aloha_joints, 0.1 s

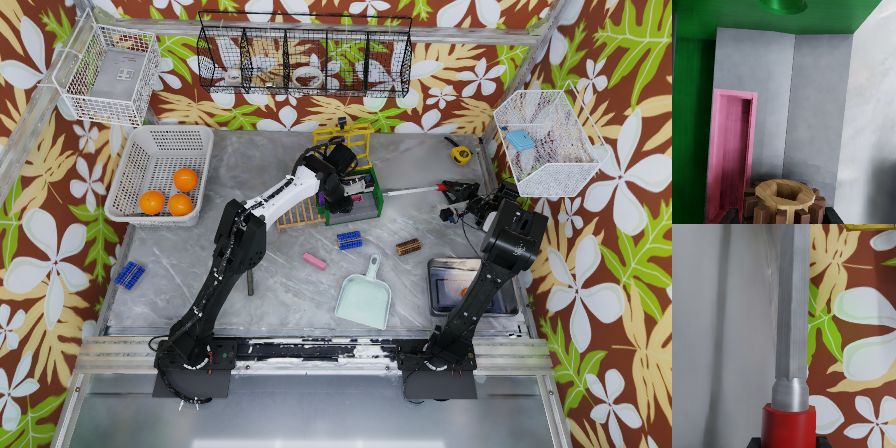R joints -28 127 66 29 -67 -114, 488 -385 69, 72 66 -20, 23 5 97, 24. L joints -39 142 129 -56 9 34, 421 -74 66, 18 -35 -92, -96 -26 -9, 37. Camera -161 -26 981, 49 -2 -87, 0 -100 2
[-0.677, 2.471, 2.257, -0.982, 0.157, 0.587, 0.41, -0.490, 2.213, 1.147, 0.502, -1.165, -1.982, 0.26]

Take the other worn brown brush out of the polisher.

[-0.732, 2.460, 2.386, -1.045, 0.144, 0.587, 0.35, -0.490, 2.213, 1.147, 0.502, -1.165, -1.982, 0.19]
